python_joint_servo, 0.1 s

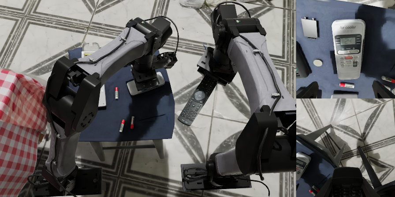R joints 1 88 74 -72 2 37, 279 -227 131, 7 -3 -100, -58 -81 -2, 42. L joints -38 122 101 -70 -4 34, 324 -7 54, 2 9 -100, -95 -30 -4, 86. Camera -43 -28 814, 36 0 -93, -4 -100 -1
right.servo_j([0.018, 1.530, 1.288, -1.251, 0.043, 0.640])
right.gripper.move(0.042)
left.servo_j([-0.671, 2.134, 1.757, -1.226, -0.065, 0.591])
left.gripper.move(0.086)

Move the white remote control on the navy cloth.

right.servo_j([0.006, 1.553, 1.337, -1.274, 0.062, 0.600])
right.gripper.move(0.022)
left.servo_j([-0.696, 2.134, 1.760, -1.177, -0.060, 0.541])
